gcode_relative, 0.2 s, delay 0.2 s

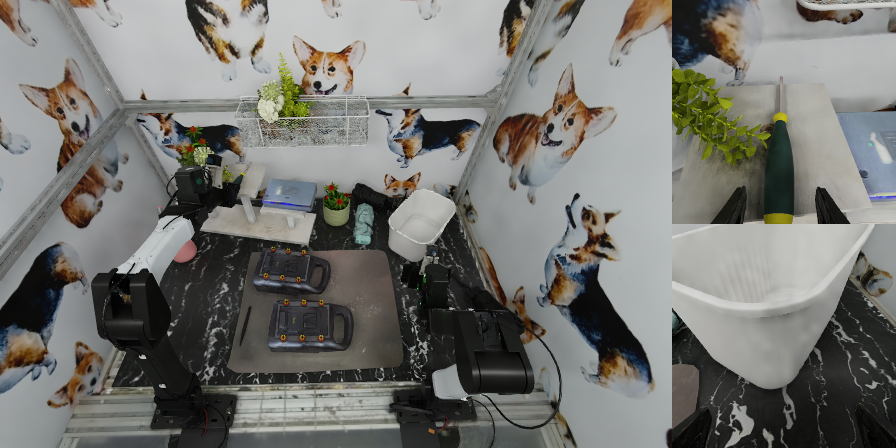R 372 -339 85, 91 -16 -38, -16 -99 2, 91. L 559 258 266, 89 -20 -41, -22 -98 0, 44. Camera -127 -58 880, 65 -1 -76, -2 -100 -1

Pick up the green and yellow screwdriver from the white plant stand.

T2 G91 G1 X3.0 Y-0.5 Z-3.8 A0.0 B0.2 C0.0 S43.9
